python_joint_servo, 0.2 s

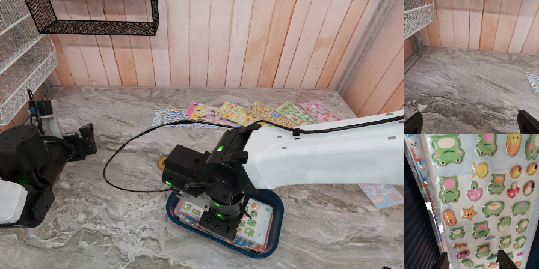R joints 62 102 68 -56 15 0, 185 -50 57, 23 -12 -97, 85 -45 26, 46. L joints 1 88 17 61 -4 -4, 384 320 126, 98 8 -19, 9 -99 6, 91. Camera -48 25 534, 71 -5 -70, -3 -100 4
right.servo_j([1.079, 1.774, 1.185, -0.979, 0.265, -0.004])
right.gripper.move(0.046)
left.servo_j([0.009, 1.540, 0.291, 1.066, -0.062, -0.073])
left.gripper.move(0.091)

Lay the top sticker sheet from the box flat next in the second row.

right.servo_j([1.084, 1.786, 1.175, -0.983, 0.263, -0.017])
right.gripper.move(0.048)
